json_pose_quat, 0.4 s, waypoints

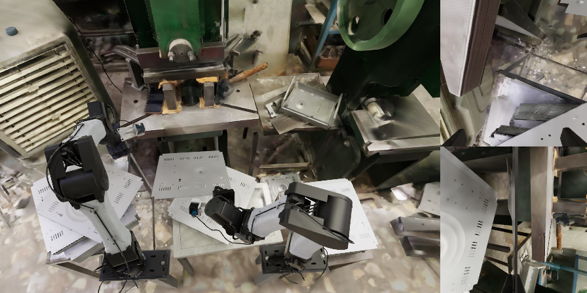R 230 -15 56, 85 23 -48, 49 -1 87, 2. L 431 350 59, 36 -2 -93, -86 -40 -33, 82. Camera -123 0 880, 54 -3 -84, -4 -100 1
{"right": {"position": [0.230, -0.015, 0.056], "rotation": [0.283, 0.568, 0.646, 0.425], "gripper": 0.002}, "left": {"position": [0.431, 0.350, 0.059], "rotation": [0.094, -0.820, 0.541, -0.160], "gripper": 0.082}}

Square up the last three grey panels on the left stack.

{"right": {"position": [0.199, -0.017, 0.075], "rotation": [0.355, 0.630, 0.514, 0.461], "gripper": 0.000}, "left": {"position": [0.401, 0.346, 0.026], "rotation": [0.063, -0.881, 0.469, -0.001]}}
